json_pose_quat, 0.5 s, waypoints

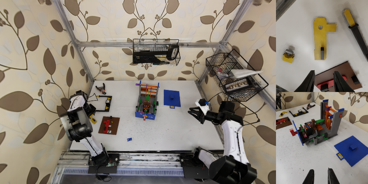R 245 -262 241, 57 70 -43, 78 -63 0, 20. L 285 442 81, 1 -2 -100, 79 -61 2, 33. Camera -127 70 889, 63 1 -78, 1 -100 -1
{"right": {"position": [0.245, -0.262, 0.241], "rotation": [0.230, -0.765, -0.363, -0.480], "gripper": 0.020}, "left": {"position": [0.285, 0.442, 0.081], "rotation": [0.009, 0.897, 0.441, 0.002], "gripper": 0.033}}

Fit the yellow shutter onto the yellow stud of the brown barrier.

{"right": {"gripper": 0.021}, "left": {"position": [0.286, 0.445, 0.075], "rotation": [0.005, 0.896, 0.444, -0.001]}}
